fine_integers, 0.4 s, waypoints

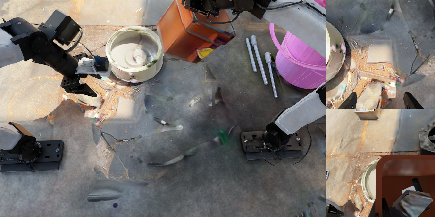R 337 -112 300, 60 51 -62, 16 -83 -53, 5. L 164 168 152, -10 -48 -87, -99 17 2, 62. Camera -200 -17 781, 40 -3 -92, -5 -100 1
33699,-11156,29990,-24065,415,-8713,467,16437,16752,15152,17449,-20592,4373,6230

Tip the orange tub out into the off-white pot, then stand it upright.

37207,-6744,33449,-20709,4063,-7913,0,16432,16756,15154,17432,-20609,4380,6186
